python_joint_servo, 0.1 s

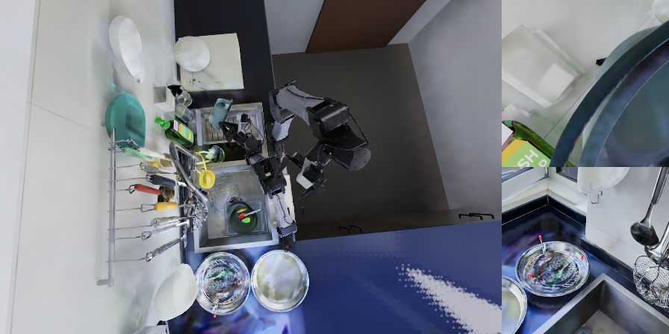R joints 113 85 128 -89 65 39, 46 51 498, 71 63 -31, 68 -73 8, 91. L joints -72 139 71 80 -31 51, 260 -298 151, 73 -65 18, -37 -61 -70, 8. Camera 154 74 1065, -1 -16 -99, -100 9 0
right.servo_j([1.980, 1.478, 2.236, -1.553, 1.143, 0.675])
right.gripper.move(0.091)
left.servo_j([-1.263, 2.421, 1.248, 1.388, -0.535, 0.883])
left.gripper.move(0.008)

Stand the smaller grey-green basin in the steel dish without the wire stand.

right.servo_j([2.028, 1.533, 2.251, -1.371, 1.257, 0.567])
right.gripper.move(0.092)
left.servo_j([-1.235, 2.464, 1.229, 1.531, -0.428, 0.954])
left.gripper.move(0.000)
